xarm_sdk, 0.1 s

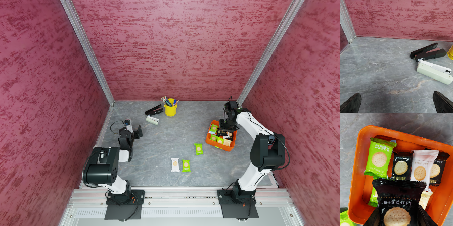R 381 -302 112, 24 -4 -97, -18 -98 -1, 41. L 397 315 115, 96 5 -28, 7 -100 5, 92. Camera -131 74 893, 64 -1 -77, -1 -100 1
right.set_servo_cartesian([381.0, -301.6, 111.9, -179.7, -13.8, -10.3])
right.set_gripper_position(381)
left.set_servo_cartesian([396.9, 314.7, 114.8, 169.4, -73.4, 14.0])
left.set_gripper_position(849)

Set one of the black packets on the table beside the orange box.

right.set_servo_cartesian([362.6, -296.4, 135.1, -179.8, -13.9, -11.7])
right.set_gripper_position(361)
left.set_servo_cartesian([396.9, 314.8, 114.8, 169.4, -73.4, 14.0])
left.set_gripper_position(850)
